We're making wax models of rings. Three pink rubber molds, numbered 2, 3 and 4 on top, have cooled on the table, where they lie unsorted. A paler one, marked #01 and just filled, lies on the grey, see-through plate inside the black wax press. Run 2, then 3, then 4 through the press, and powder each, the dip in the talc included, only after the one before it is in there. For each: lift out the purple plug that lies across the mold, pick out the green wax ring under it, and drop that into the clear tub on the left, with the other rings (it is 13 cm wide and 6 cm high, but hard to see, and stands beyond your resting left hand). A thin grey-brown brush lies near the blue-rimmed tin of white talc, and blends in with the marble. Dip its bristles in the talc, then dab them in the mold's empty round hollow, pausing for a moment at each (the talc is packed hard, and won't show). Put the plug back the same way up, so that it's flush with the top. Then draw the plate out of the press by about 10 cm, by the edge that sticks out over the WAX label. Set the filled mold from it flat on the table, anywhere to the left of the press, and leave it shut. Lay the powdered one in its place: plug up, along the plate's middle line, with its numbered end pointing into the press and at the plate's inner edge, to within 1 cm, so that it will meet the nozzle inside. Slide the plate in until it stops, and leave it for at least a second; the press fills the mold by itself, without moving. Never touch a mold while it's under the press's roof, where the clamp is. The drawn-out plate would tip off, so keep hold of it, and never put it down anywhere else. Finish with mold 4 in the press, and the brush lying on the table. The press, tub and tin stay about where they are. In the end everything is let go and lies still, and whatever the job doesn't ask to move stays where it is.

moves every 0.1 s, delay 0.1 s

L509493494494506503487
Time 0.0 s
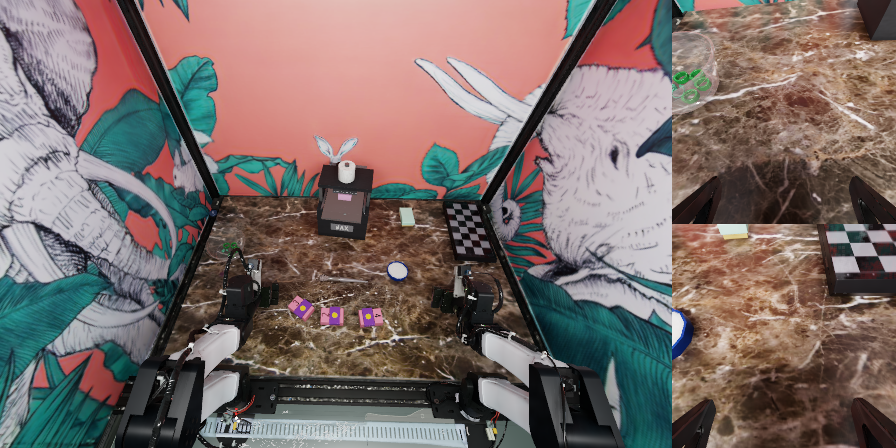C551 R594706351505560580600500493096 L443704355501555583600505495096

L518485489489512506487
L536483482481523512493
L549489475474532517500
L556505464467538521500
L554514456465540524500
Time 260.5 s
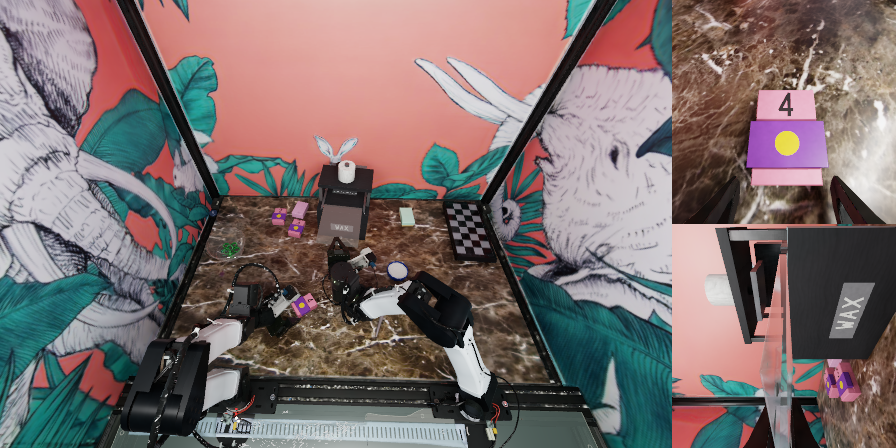C551 R504680381493501600501600499008 L470715334563566542556499417069

L501499500500500499460
L501500500500500499460
L501500500500501500460
L501500500500501500460
L503482501501501497460
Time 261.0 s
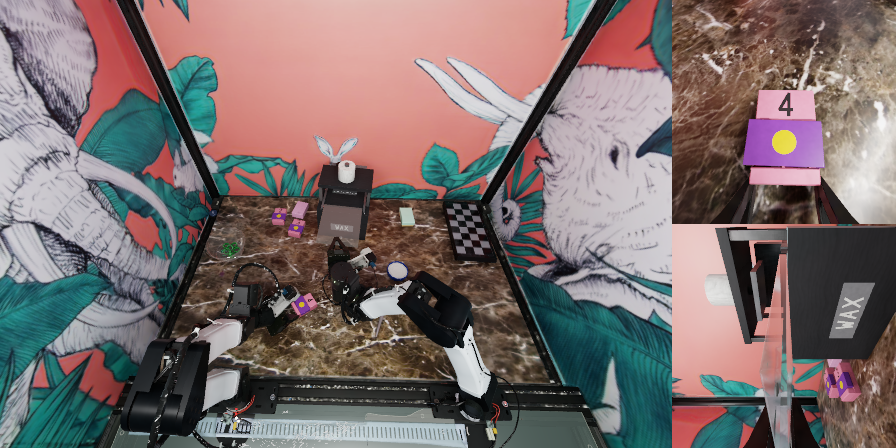C551 R504680381493501600501600499008 L470715334563566542556499417046

L505465501502502494460
L504446506503500494490
L504437510503497495490
L503437516500491496490
L503441521498487497490
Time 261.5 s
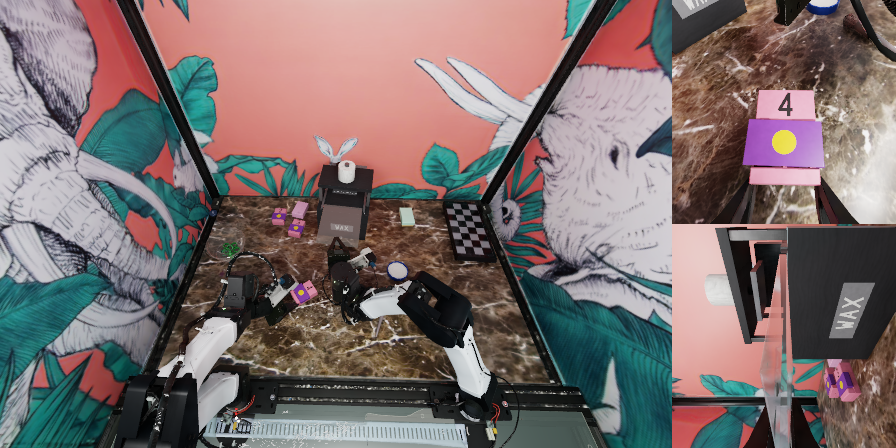C551 R504680381493501600501600499008 L471698338564560548558504418046

L503447527496483498490
L501448533495480498490
L500448537496478498490
L499447539496476499490
L500448541498475499490
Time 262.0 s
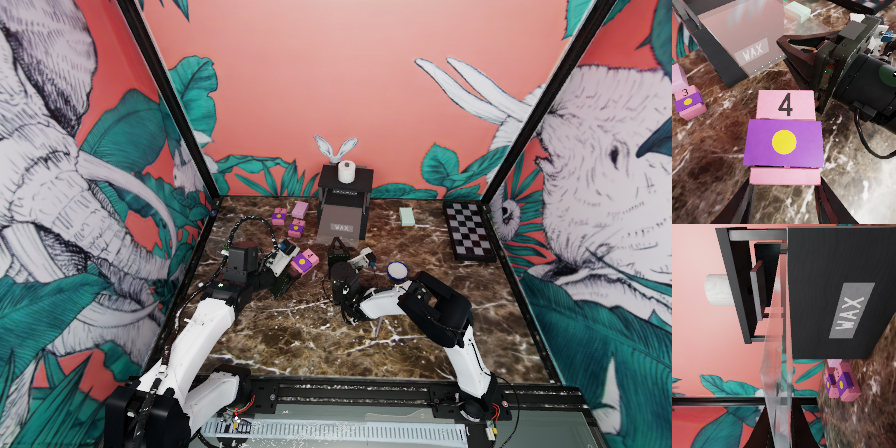C551 R504680381493501600501600499008 L474675351555560558572502430046

L502448544499474499490
L506456549499472498490
L510461553500471498490
L517472557501471498490
L521478560503470497490
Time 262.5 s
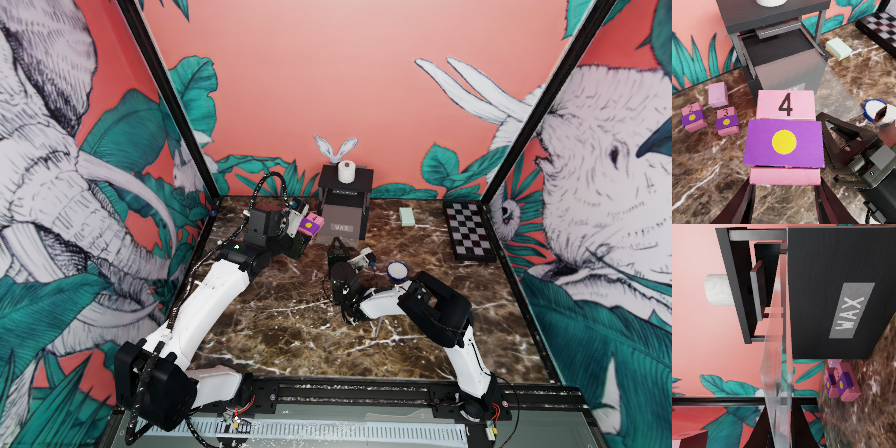C551 R504680381493501600501600499008 L481657369538560570588500452046

L525491559503471497490
L527499557503472497490
L526506551503475499490
L525508545503478500490
L522506534503483500490
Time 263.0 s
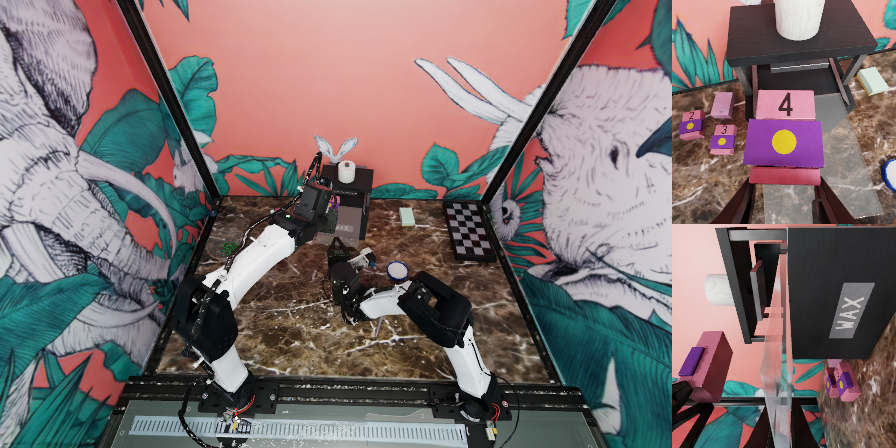C551 R504680381493501600501600499008 L497660389519562576597500476046

L521505526503487499490
L517500519505490498490
L516497516506493498490
L509494512506495499490
L504491510506496498490
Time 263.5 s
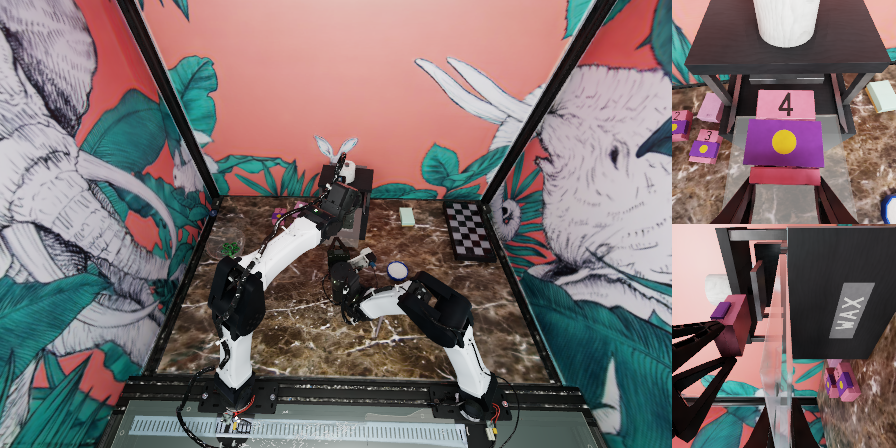C551 R504680381493501600501600499008 L506666396511563577599500486046

L499493504503497499490
L496497499500499500490
L496497499
L497496499
L498495500
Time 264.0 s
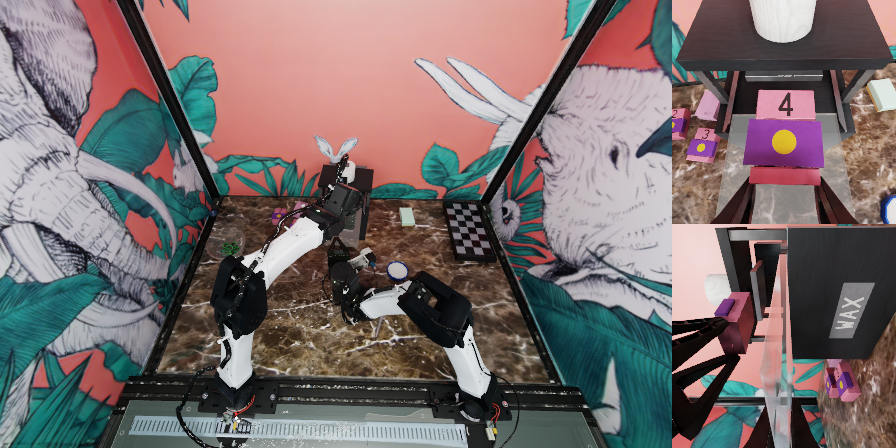C551 R504680381493501600501600499008 L506667396511564576599500486046

L498494501
L498493501
L499493501
L499493501
L499493501
L498493502
L498493502
L498493502
L499493501
L499493501
L499500507502497500490
L499507512502494501490
L500511514502494501490
L500514516502493501490
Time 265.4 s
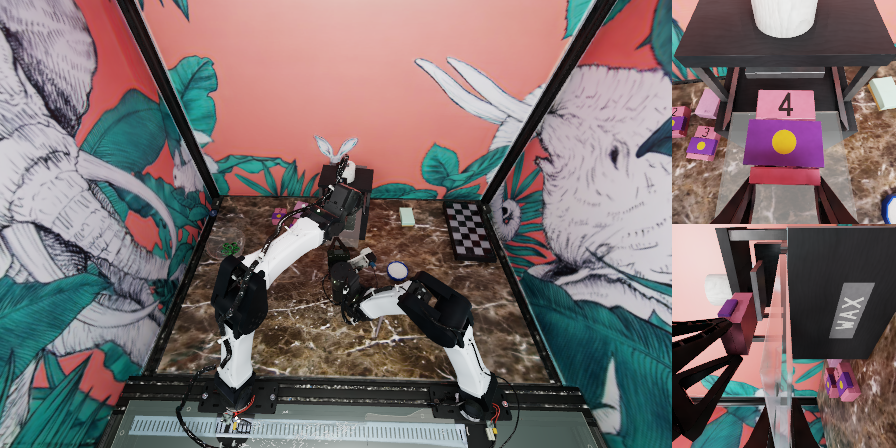C551 R504680381493501600501600499008 L506668396509564576599500487046

L498518512501494501490
L497518509501495501490
L497515507502496501490
L497516506502496501490
L497517505502497501490
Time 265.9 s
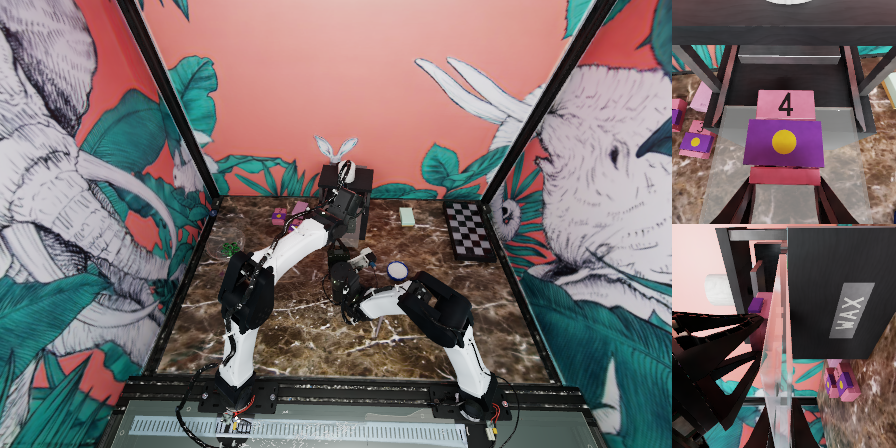C551 R504680381493501600501600499008 L506675398506566575600502490046

L497516506502497501490
L497513505501497502490
L496512503500498502490
L498507501500499501490
L500503500500500500490
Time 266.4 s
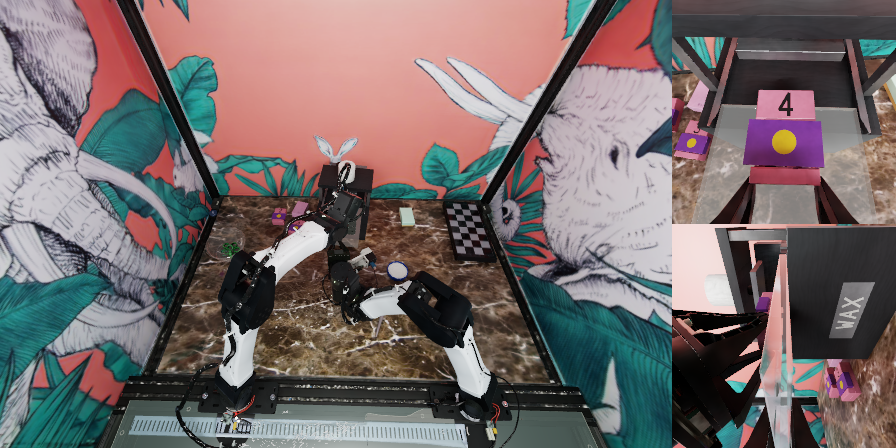C551 R504680381493501600501600499008 L507676398507565576600500491046

L500503499
L500503500
L499503500
L499503500
L499503500
L500503500
L500503500
L500503500
L499503500
L499503500
L500503499
L500503499
L500503499
L499503500
R500500500500500500508 L498504498499500501525
L497504496498500502525
L498504496497500502522
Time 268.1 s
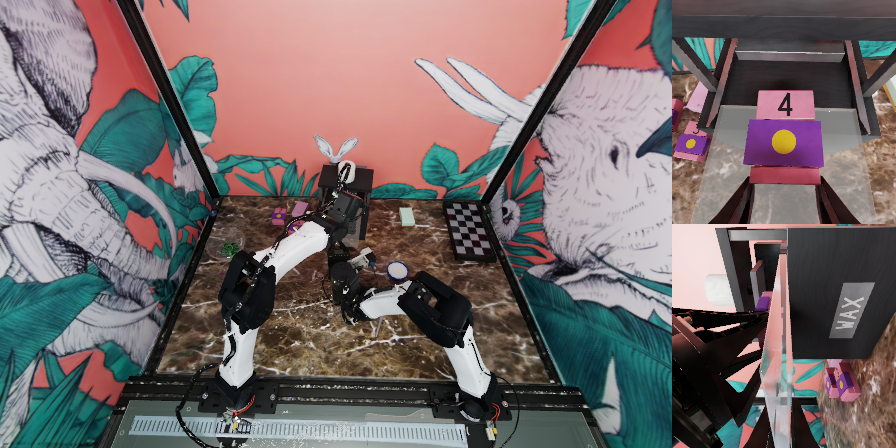C551 R504680381493501600501600499008 L507676398507565576600500491058

L498502497
L496481490499499501500
L495459483
L482454478498503501500
L471452474497508501500
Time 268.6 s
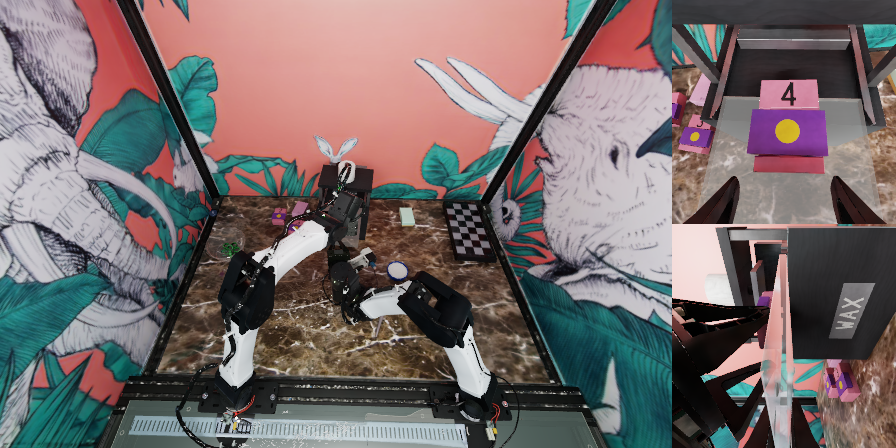C551 R504680381493501600502600499008 L506675396505568574600502491070

L451462479497513500500
L435479485497517500500
L427496488497520501500
L431500489499523501500
R503499511 L446497490503524499500
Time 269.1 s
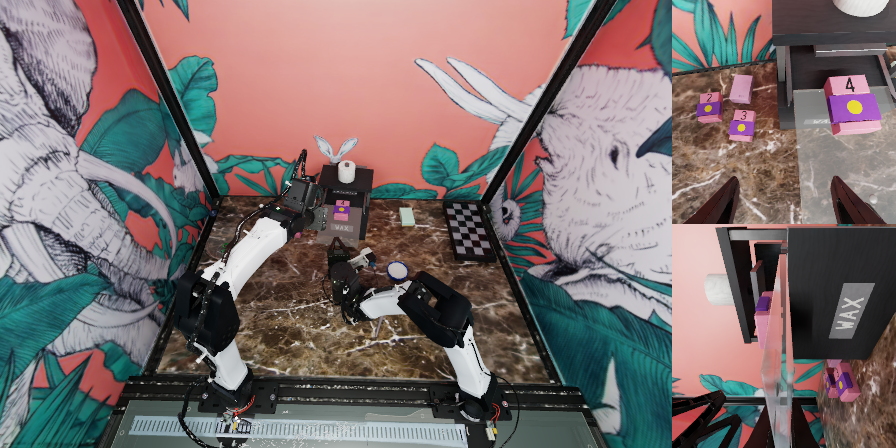C551 R504680381493501600502600499008 L481665391514570570598499481070

R506499522500498500500 L456492492507523498500
R508499538 L474495494507519498500
R509499552 L487499496507515499500
R509500557 L499498497506511500500
R508501555 L505495498505509500500
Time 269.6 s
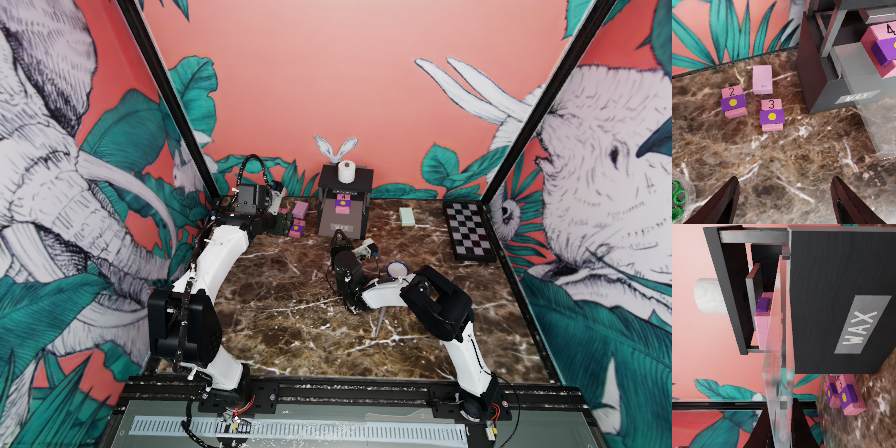C551 R506680393491502600502600498008 L461669388527570567594497465070

R505502544 L504490502505505500500
R505502537 L502490505505502501500
R504502527 L501491504504501501500
R504502521502501501500 L501491503504501501500
R504502515 L500492502504501501500
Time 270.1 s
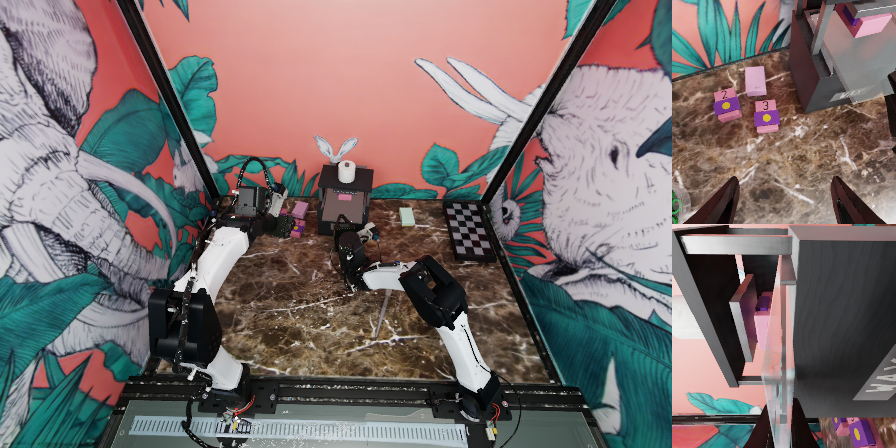C551 R508680405490502599502600498008 L462669388529568567593497463070

R504502511 L500492502503501501500
R505501510 L499493502503501501500
R506501510 L500493501503501501500
R506501510 L500493501503501501500
R506501510 L500493501503501501500
R506501510 L500493501503501501500
R506501510 L500494501503501501500
R506501509 L500494501
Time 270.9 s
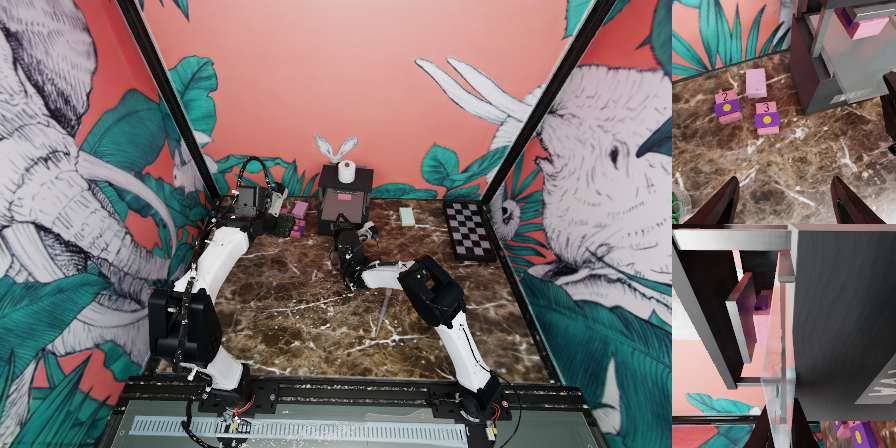C551 R507680406490502599502600498008 L462668389529568568593497463070

R507501508 L500494500
R507500507 L500495500
R507500507 L500495500
R507500507 L500495500
R507500507 L500495500
R507501507 L500495500
R507500507 L500495500
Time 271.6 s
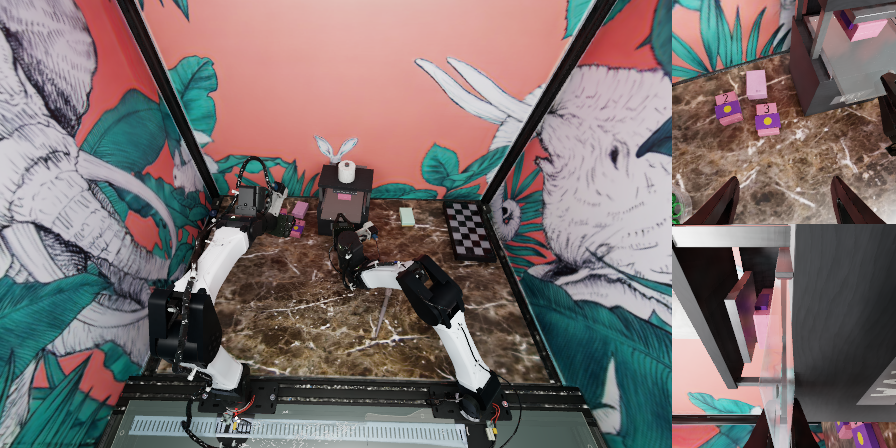C551 R507680406490501599502600499008 L462668389529567568593498463070

R507501507 L500496499
R507500507 L500496500
R507500507 L500498500
R507500507
R508500507
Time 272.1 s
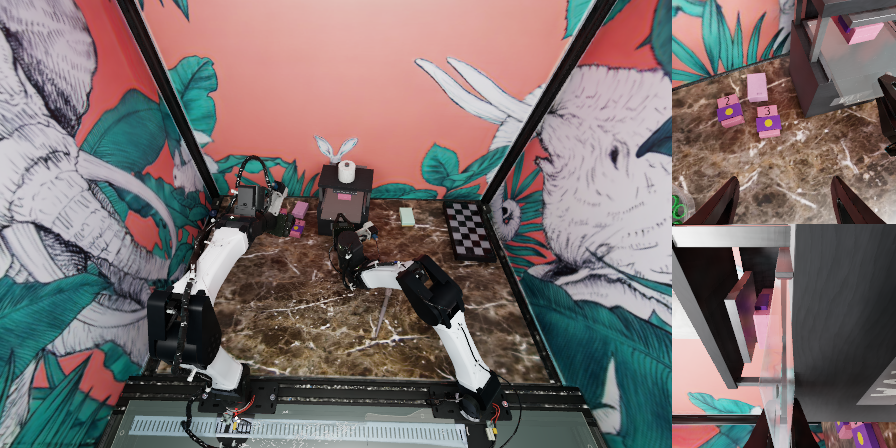C551 R507680406490501599502600499008 L462667389529566569593499462070

R503497503500500501540
R499494499501499501540
R497493497501499502540
R491492493501498502528
R494485478502498504519
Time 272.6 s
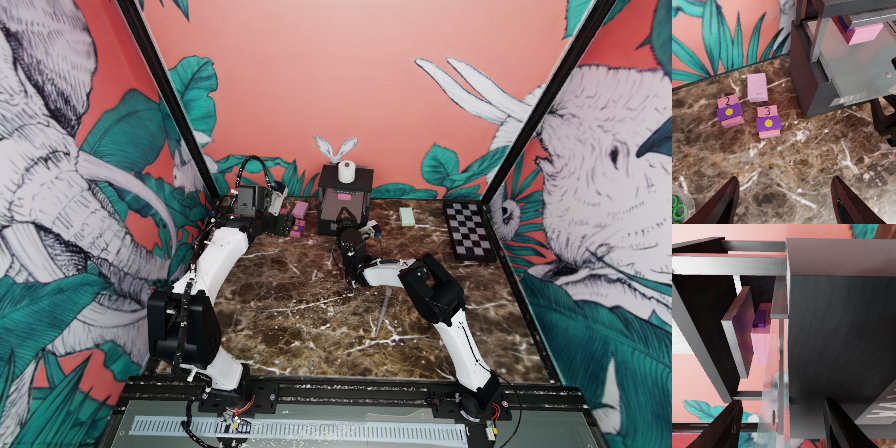C551 R510681409492502600503600498063 L462667389529566569593499462070

R497478465504498505505
R498479452504498505500
R498471447506499507500
R498468449508499509500
R501471451507500509500
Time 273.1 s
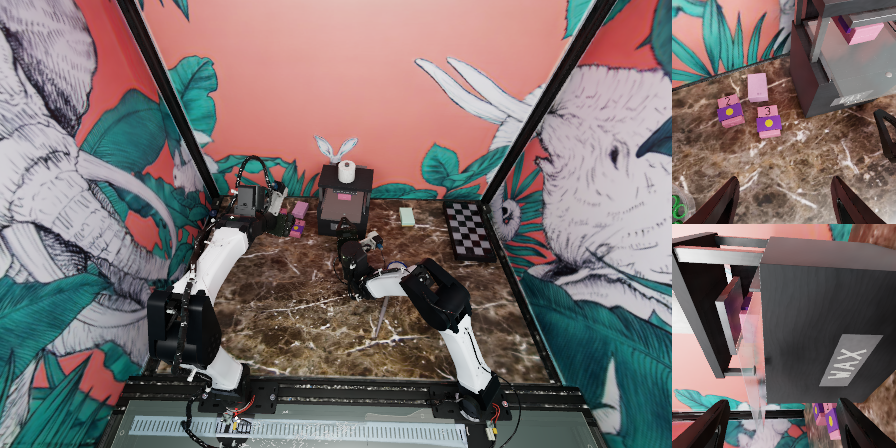C551 R510685396490506599507600494074 L462667389529566569593499462070

R502475460507501508500
R502477467506501508500
R500475478506501508500
R500474485505500508500
R497481492505500507500
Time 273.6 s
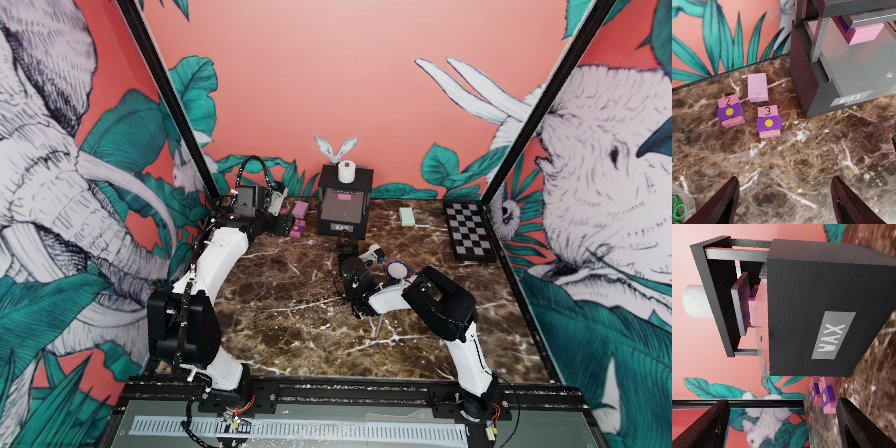C551 R511685386490505599507600496074 L462667389529566569593499462070

R495489494504500506500
R495490494503500505500
R495491494503500505500
R495491494503500505500
R495491494503500505500
R494491494503499505500
R494490494503499505500
R494490494503499505500
R494490494503499505500
R494490494503499505500
R494490494503499505500
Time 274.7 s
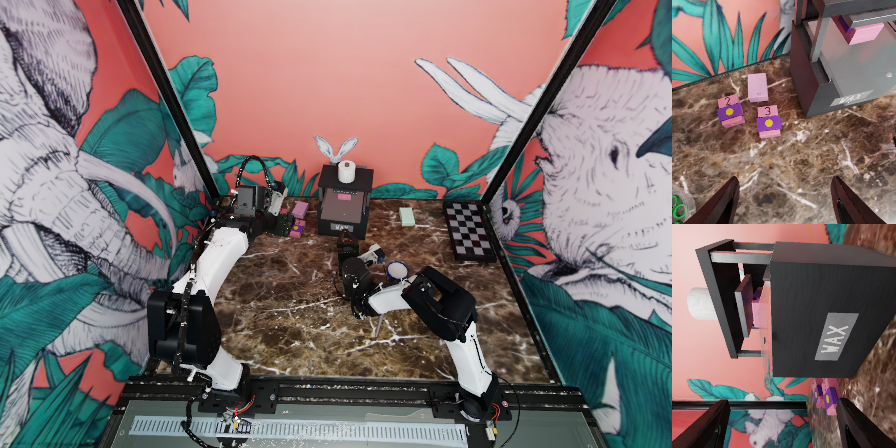C551 R511685386491503600505600497074 L462667389529566569593499462070

R495491494502499504500
R496493495501500503500
R499495497
R500496499
R500496499
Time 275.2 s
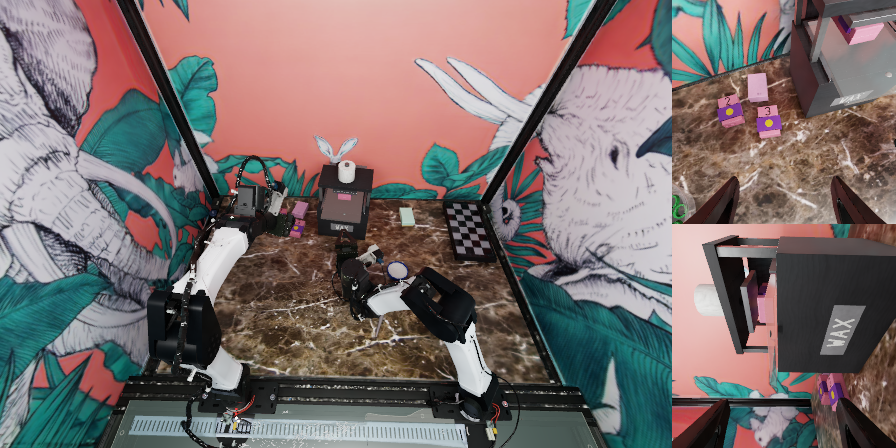C551 R509683385490502599504600499074 L462667389529566569593499462070

R500496499
R500496499
R500496499
R500496499
R500496499
R500496499
R500496499
R500497499
R499497499
R499497499
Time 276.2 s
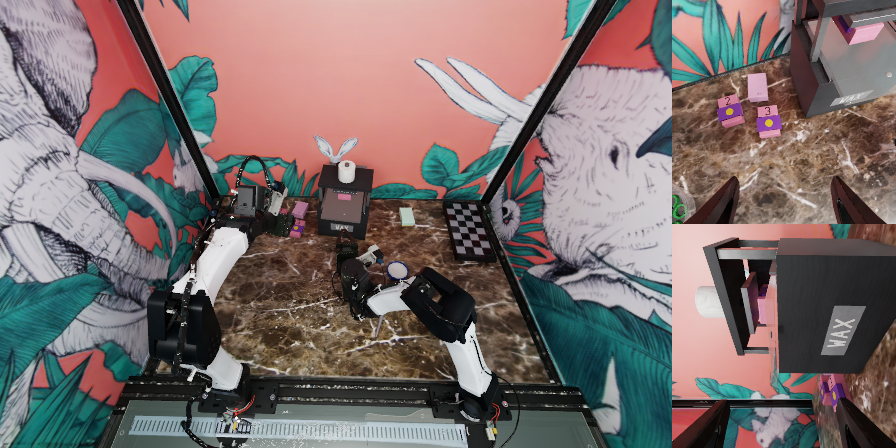C551 R509683385491502600502600499074 L462667389529566569593499462070

R500497499
R500497499
R500497500
R500497500
R500497500
